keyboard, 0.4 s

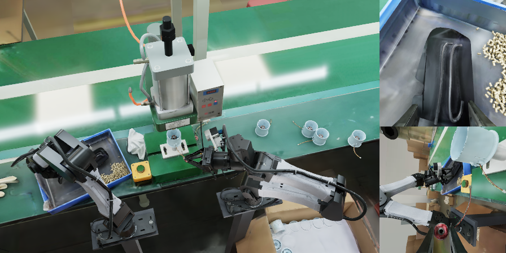R -2 1012 585, -94 26 20, 29 95 14, 18. L -401 1192 653, 41 77 49, 77 -1 -63, 54. Camera 1215, 0 82 58, 100 0 0

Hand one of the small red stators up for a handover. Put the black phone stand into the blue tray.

R> x18 L> x41
